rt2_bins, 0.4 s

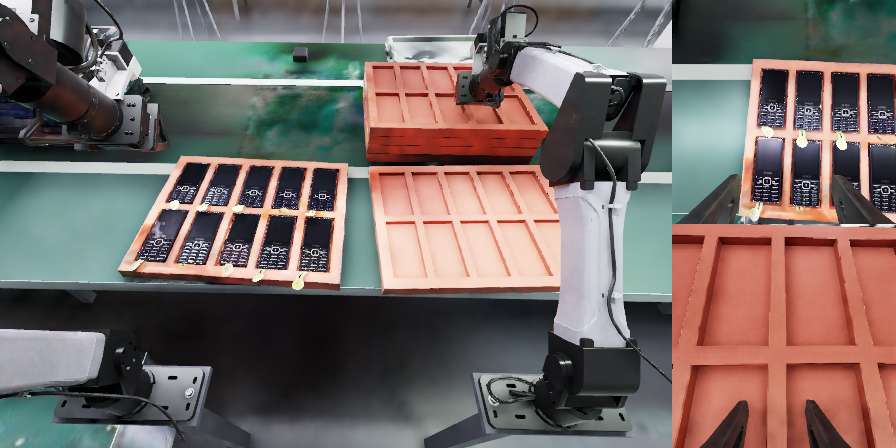R 655 -303 114, 72 0 -69, 0 -100 0, 43. L 318 322 223, 55 1 -83, 1 -100 0, 65. Camera -98 8 544, 62 1 -78, 2 -100 0

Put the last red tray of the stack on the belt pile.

0 89 129 153 128 126 130 131 128 128 128 128 128 128 73
